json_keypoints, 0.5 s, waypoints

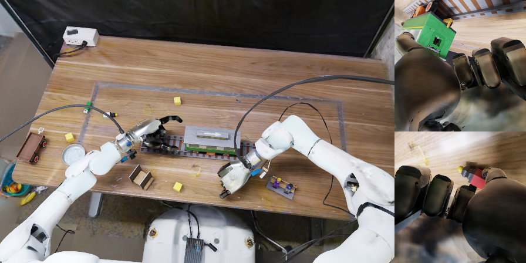R 350 -87 20, -16 -1 -99, 50 -86 -7, 19, tips 37 -143 241, 38 -171 242, 32 -137 144, 51 -142 133, 63 -144 118. L 504 121 99, -2 -83 -56, 100 -1 -1, 94, tips -54 115 236, -58 226 234, -17 148 143, 1 156 132, 19 161 122. Camera 32 1 1135, 43 4 -90, 9 -100 0
{"right": {"points": [369.0, -86.5, 138.3, 340.0, -70.6, 21.3, 359.5, -104.2, 18.4], "thumb": [37.3, -142.9, 241.0], "index": [37.9, -171.4, 241.6], "middle": [31.6, -137.4, 143.6], "ring": [50.9, -141.6, 132.6], "little": [62.6, -143.8, 118.4]}, "left": {"points": [506.1, 220.9, 165.6, 561.1, 120.6, 98.2, 447.1, 122.1, 99.3], "thumb": [-53.8, 114.9, 235.6], "index": [-58.2, 225.7, 233.9], "middle": [-17.1, 148.2, 143.1], "ring": [0.7, 155.9, 132.1], "little": [18.7, 160.7, 122.1]}}

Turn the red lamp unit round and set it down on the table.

{"right": {"points": [369.2, -86.2, 134.3, 336.2, -63.5, 17.8, 364.1, -111.4, 13.8], "index": [37.9, -171.3, 241.5]}, "left": {"points": [505.8, 221.0, 165.5, 561.1, 120.6, 98.3, 447.1, 122.1, 99.0]}}
